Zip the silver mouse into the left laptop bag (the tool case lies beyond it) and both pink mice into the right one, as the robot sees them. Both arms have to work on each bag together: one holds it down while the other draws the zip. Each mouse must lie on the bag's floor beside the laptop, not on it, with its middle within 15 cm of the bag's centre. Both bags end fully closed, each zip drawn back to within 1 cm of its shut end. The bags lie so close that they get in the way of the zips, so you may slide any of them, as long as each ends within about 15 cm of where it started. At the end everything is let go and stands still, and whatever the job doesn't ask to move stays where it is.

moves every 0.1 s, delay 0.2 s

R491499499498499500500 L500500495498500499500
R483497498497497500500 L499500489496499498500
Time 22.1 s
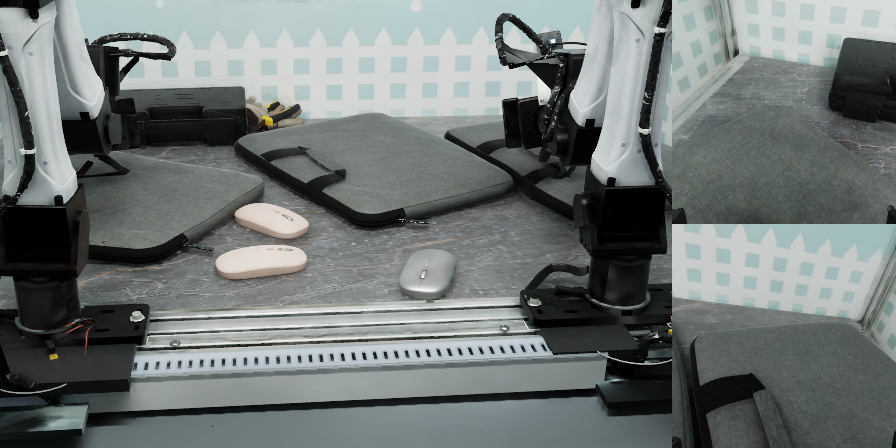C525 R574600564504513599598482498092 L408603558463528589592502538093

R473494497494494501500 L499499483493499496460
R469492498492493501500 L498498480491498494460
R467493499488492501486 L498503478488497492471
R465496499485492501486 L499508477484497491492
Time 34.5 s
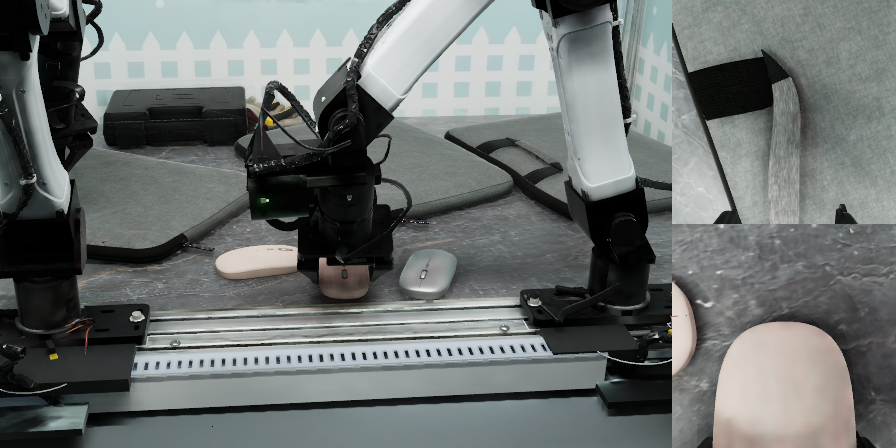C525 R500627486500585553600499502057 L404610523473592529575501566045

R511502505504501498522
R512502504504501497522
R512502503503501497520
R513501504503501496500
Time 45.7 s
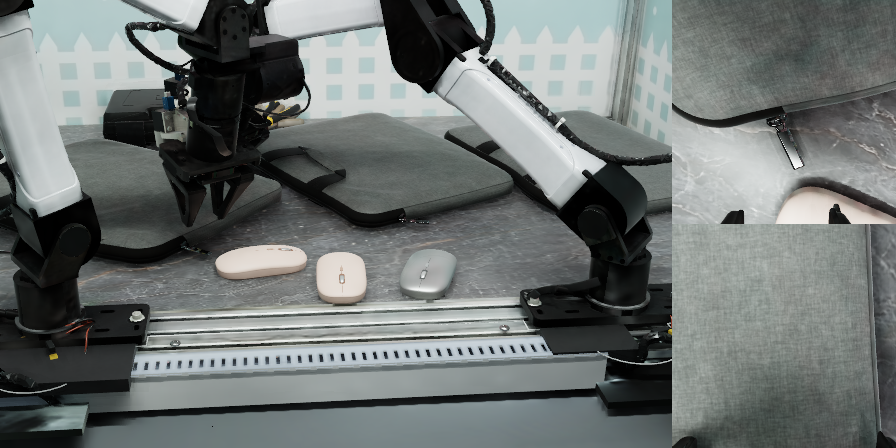C525 R454621558467590529560496580078 L458616502484597519579501561039

R505553484491496492500 L499497501
R505553484491496492500 L497498499
R505553484491496493500 L497500498
R505553484491496492500 L497500498
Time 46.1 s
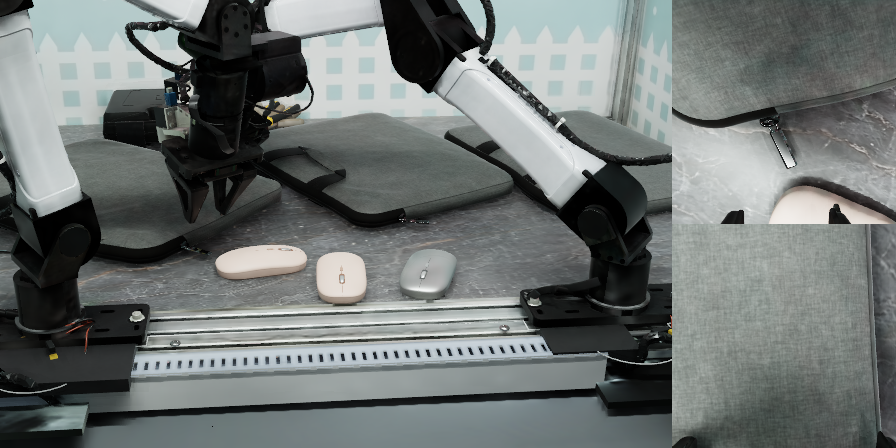C525 R454621558467590529560496580078 L458615503484596521579500561039

R506554483490496492500 L498500498
R506554483490496492500 L498500498
R506553483490496492500 L498500498
R506553484491496492500 L498500498
R505554484491496492500 L498500498
R505553484491496492500 L498500498
R506554483490496492500
R506554483490496492500
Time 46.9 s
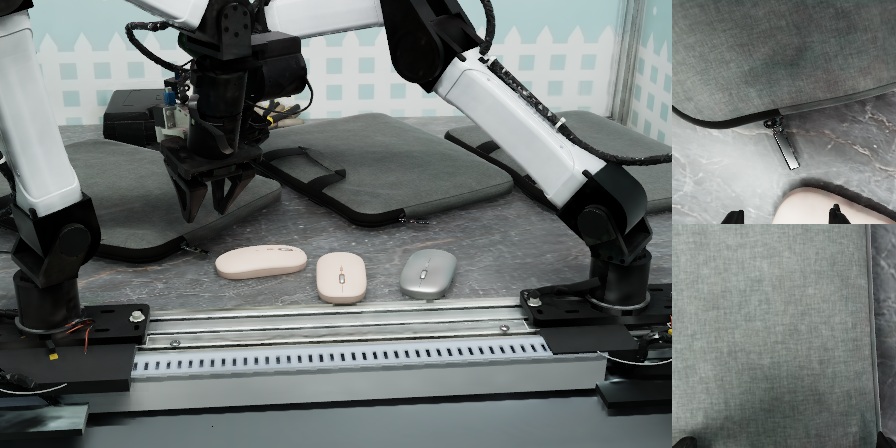C525 R454621558467590529560496580078 L458615503483596521579501561039

R506554483490496492500
R506553483491496492500
R506554484491496492500
R506554483490496492500 L498511503498498499500
R506554483490496492500 L496521506497495497500
R506554483490496492500 L495531507495494496500
R506554483490496492500 L494538507493493496500
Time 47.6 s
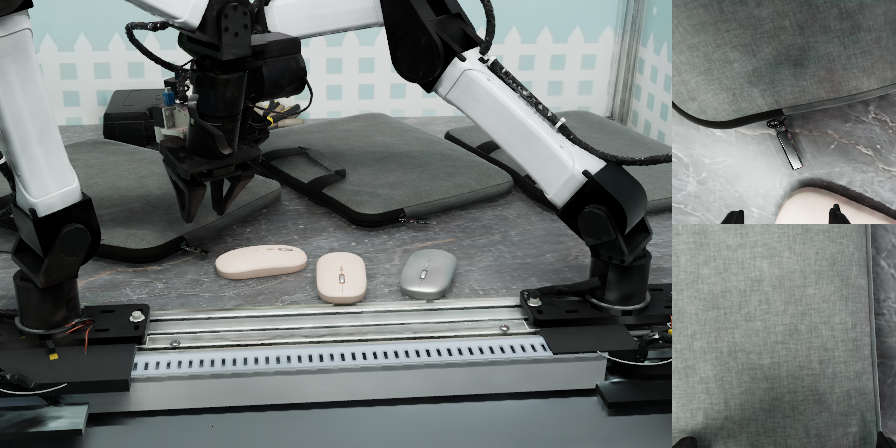C525 R454621558467590529560496580078 L457615503483596520578501562039

R506553483491496492500 L500538505494497496500
R506553484491496492500 L505536504497499495500
R506554483490496492500 L507525503498501496500
R506554483490496492500 L507514504499501496500
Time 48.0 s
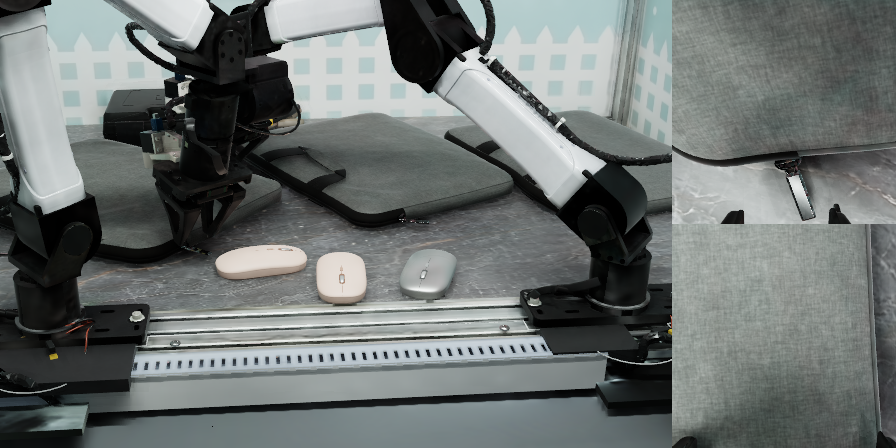C525 R454621558467590529560496580078 L454624505482597515573503568039

R506554483490496492500 L506507504499501497500
R506554483490496492500 L504506502499501497500
R506554483491496492500 L502506500
R506553483491496492500 L502506500
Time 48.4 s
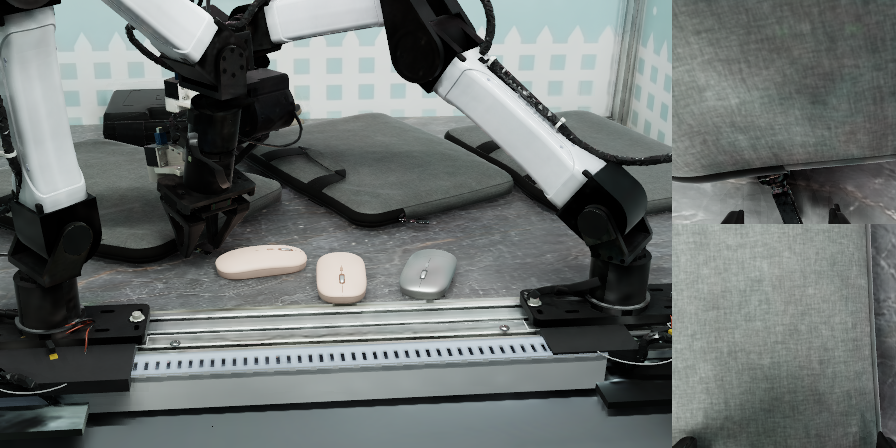C525 R454621558467590529560496580078 L455628505484598515574501568039

R506554483490496492500 L501506499
R506554483490496492500 L501506499
R506554483490496492500 L500506499
R506554483490496492500 L500506499
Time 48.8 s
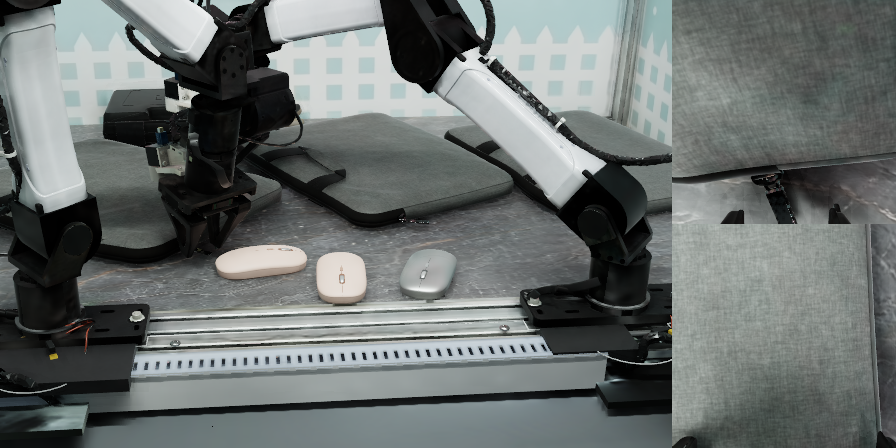C525 R454621558467590529560496580078 L456628506485598516574500567039

R506554483491496492500 L500506498
R506553484491496492500 L500506498
R506554483490496492500 L500506498
R506554483490496492500 L500506498
R506554483490496492500 L500506498
R506554483491496492500 L500505498
R506554483491496492500 L500504498
R506554483490496492500 L500503499
R506554483490496492500 L500503499
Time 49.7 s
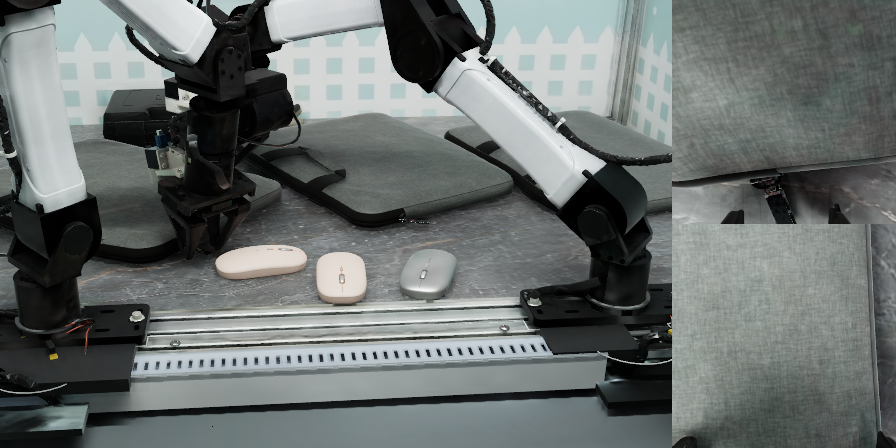C525 R454621558467590529560496580078 L456628506486598515574500567039

R506554483491496492500 L499503499
R506554483491496492500 L499503499
R506554483490496492500 L499503499
R506554483490496492500 L499502499
R506554483490496492500 L499502499
R506554483491496492500 L499502499
R506553483491496492500 L499502499
R506554483491496492500 L499502499
R506554483491496492500 L499502499
R506554483490496492500
R506554483490496492500
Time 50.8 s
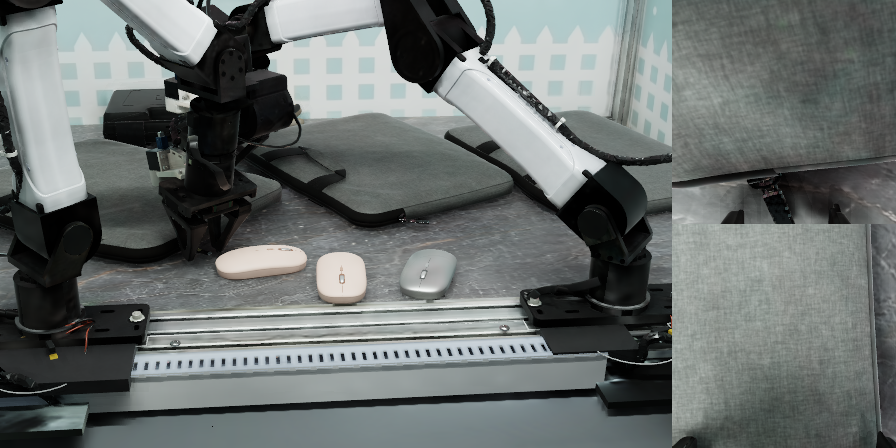C525 R454621558467590529560496580078 L456629506486598514574500567039

R506554483491496492500
R506553483491496492500 L497501496499500501487
R506554483491496492500 L495502492499500501487
R506554483490496492500 L496502493500500500483
R506554483491496492500 L498500495500500500490
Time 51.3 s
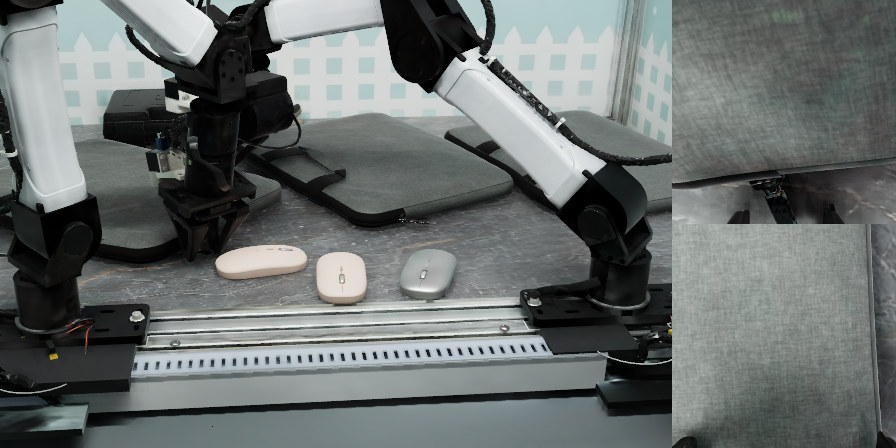C525 R454621558467590529560496580078 L456629505486598514574501567031

R506554483491496492500 L501497499501500499494
R506554483491496492500 L501497499
R506554483491496492500 L501497499
R506554483491496492500 L501497499
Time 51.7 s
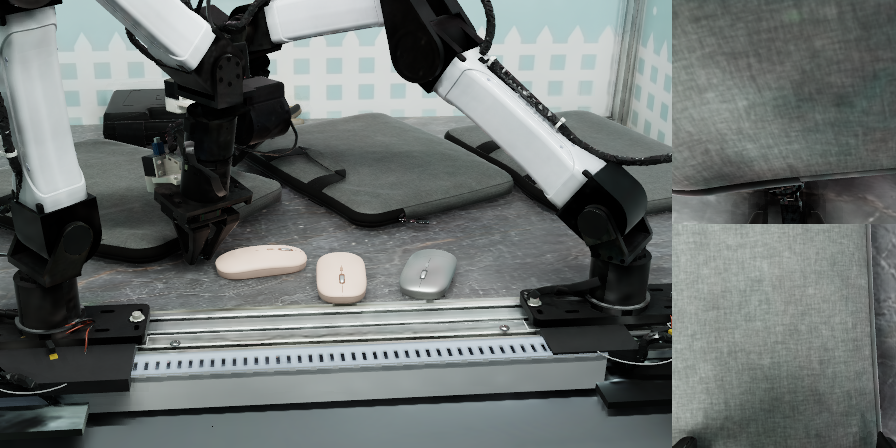C525 R454621558467590529560496580078 L455630504485598513574502567018

R506554483491496492500 L501497499501500499483
R506554483491496492500 L500497499501499499483
R506554483491496492500 L500497499501499499493
R506554483491496492500 L500497499500500500493
R506554483491496492500 L500497499500500500493
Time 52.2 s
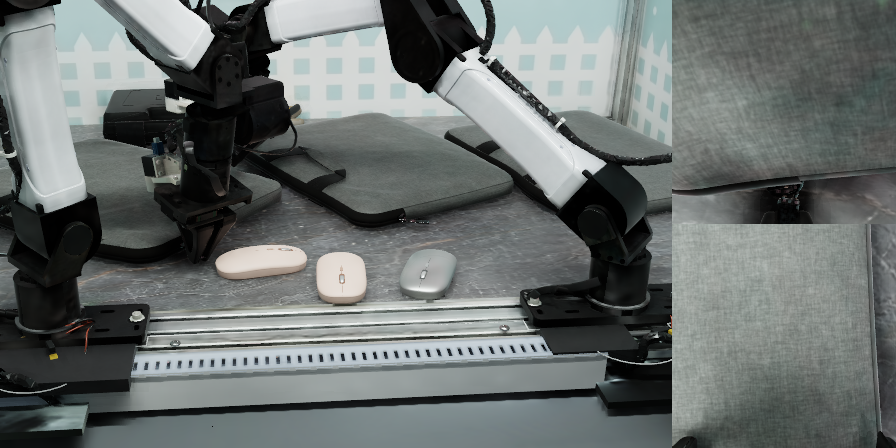C525 R454621558467590529560496580078 L455630504486598513574502567008

R506554483491496492500 L493504488496501502493
R506554483491496492500 L486511476492503503493
R506554483491496492500 L481511469491506504493
R506554483491496492500 L476511463489508505493
R506554483491496492500 L469511458488510507493
R506554483491496492500 L462511453487512508493
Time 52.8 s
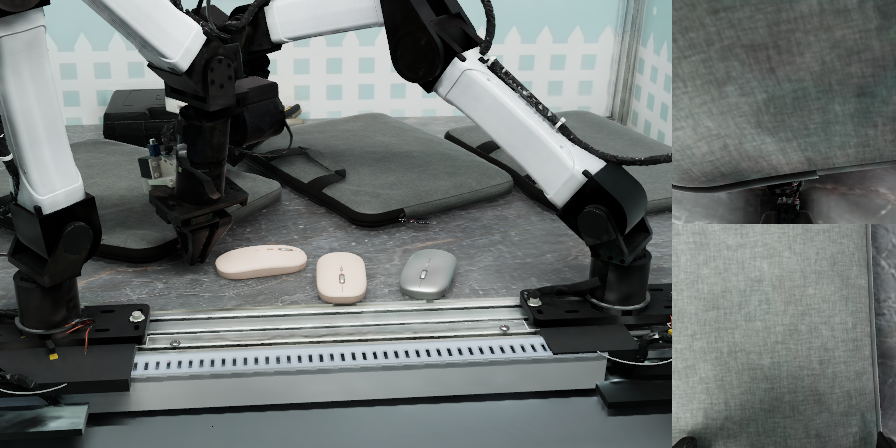C525 R454621558467590529560496580078 L454630502487598515577500564008

R506554483491496492500 L456511452486514509493
R506554483491496492500 L452511453486515511493
R506554483491496492500 L450511459486520511493
R506554483491496492500 L447511462486524511493
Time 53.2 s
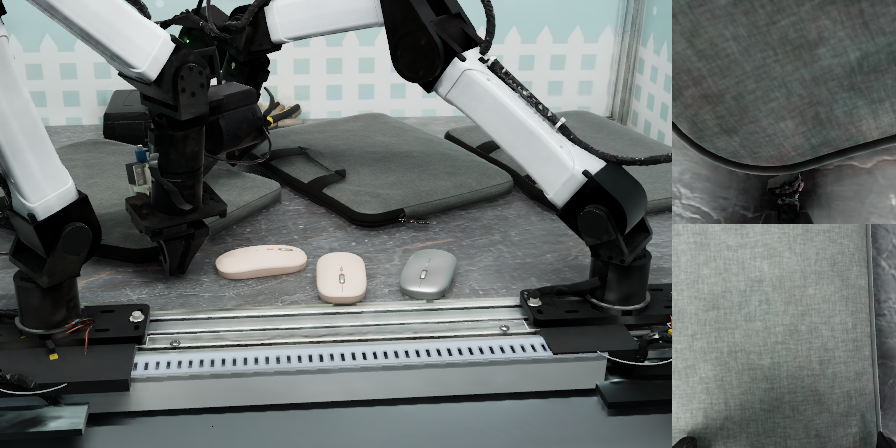C525 R454621558467590529560496580078 L447630494490598516585500552008

R507554483491496492500 L448511469487526510493
R506554483491496492500 L452510475488526509493
R506554483491496492500 L458510481488526508493
R506554483490496491500 L463509485489526507493
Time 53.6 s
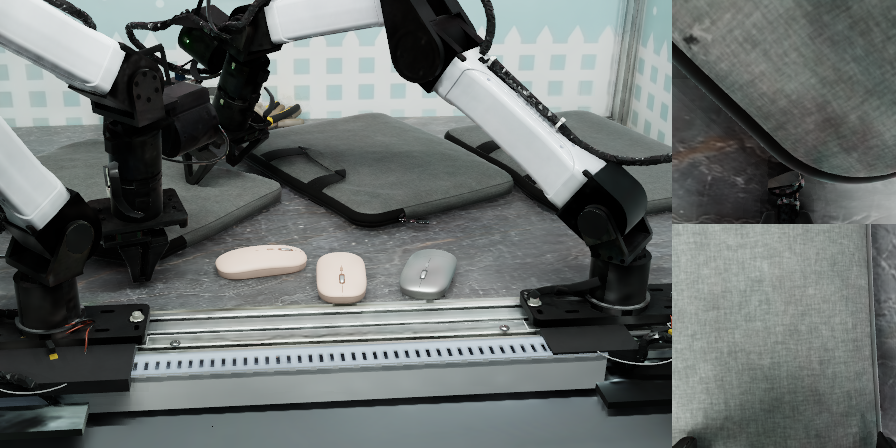C525 R454621558467590529560496580078 L438630492493598518592500538008

R506554483490496491500 L466509488489525505493
R506553484491496492500 L468509489489525504493
R505553484491496492500 L468509492490524503493
R505553484491496492500 L469509494490524502493
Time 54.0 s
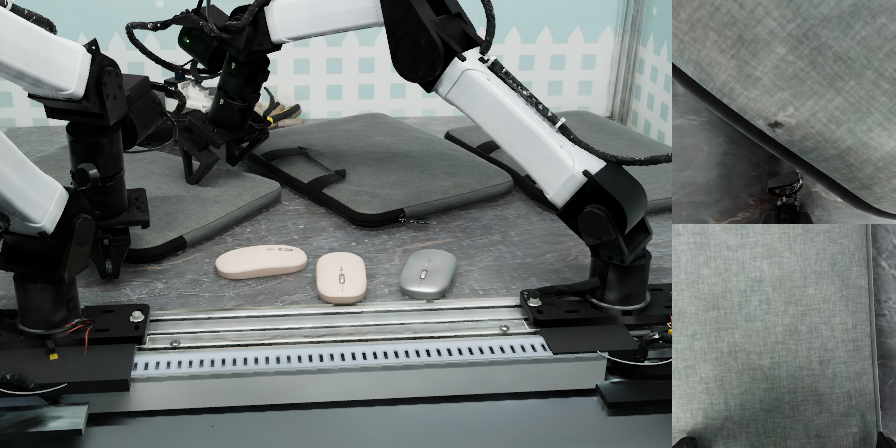C525 R454621558467590529560496580078 L429630494495598519597500523008

R506553484491496492500 L469508497491523502493
R506553484491496492500 L469508500491521501493
R506553484491496492500 L468507503492520501493
R507554484491496492500 L468507506493519500493
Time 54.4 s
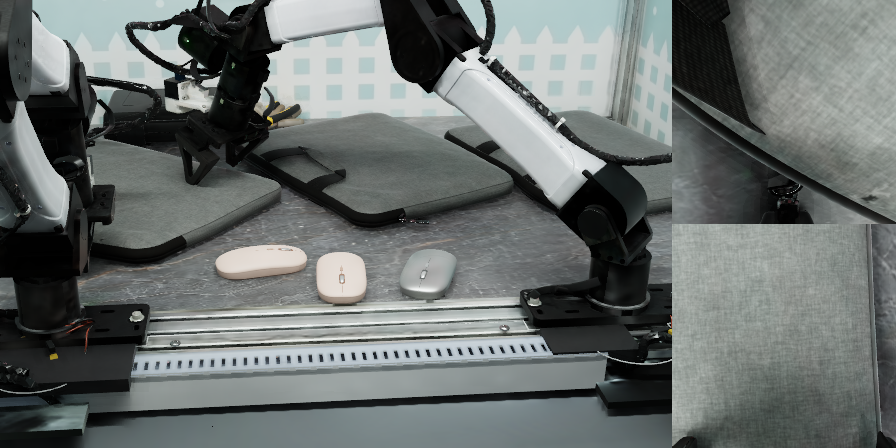C525 R454621558467590529560496580078 L419630499498598520600500509008

R507554483491496491500 L468507510495518500493
R507554483491496491500 L469507512498516500493
R507554483491496492500 L469507515500515500493
R507554484491496492500 L469507517502513499493
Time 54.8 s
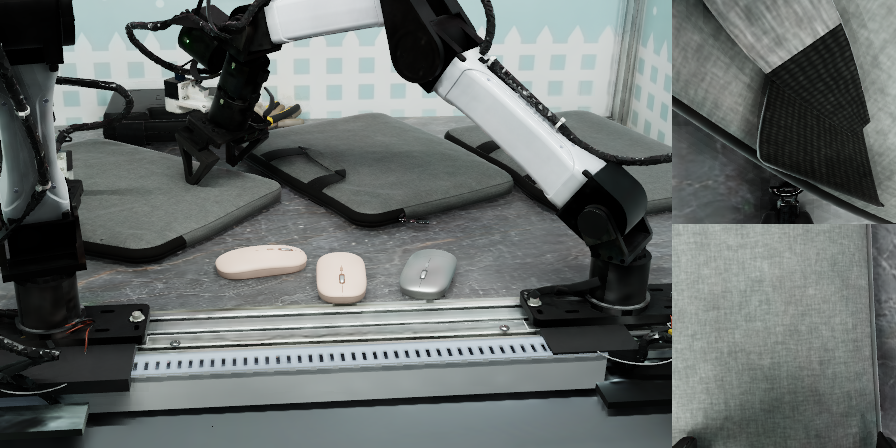C525 R454621558467590529560496580078 L407630505501598518600500494008

R507554484491496491500 L469509518501510498493
R507554483491496491500 L469510520501507498493
R506553483491496491500 L468511522500504499493
R506553484491496492500 L467512523
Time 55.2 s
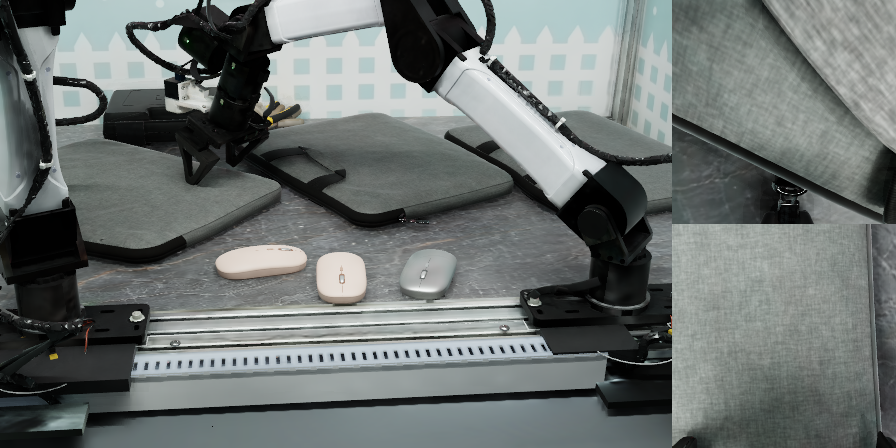C525 R454621558467590529560496580078 L399630511504598518598499483008

R506553484491496492500 L467513524
R506553484491496492500 L467514524
R506553484491496492500 L478514517
R506553484491496491500 L489514509
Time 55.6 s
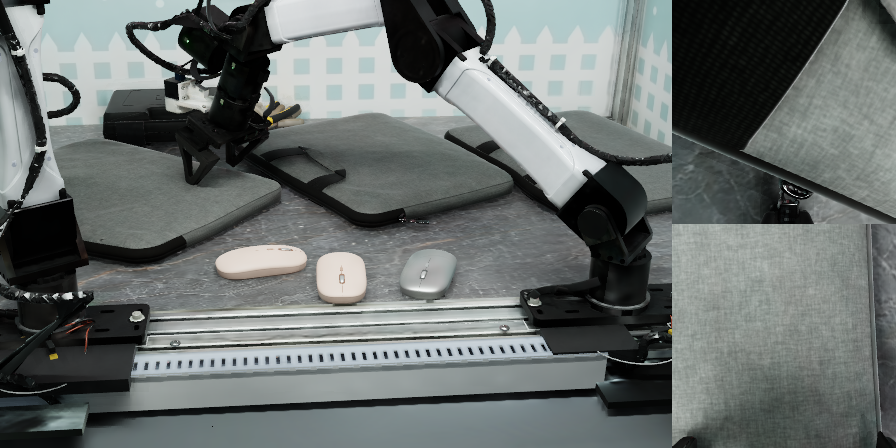C525 R454621558467590529560496580078 L388630518505598518598499480008

R507554483491496491500 L497514503
R506553484491496492500 L499514501
R506553484491496492500 L498507508503501499493
R506553484491496492500 L497500514507501499493
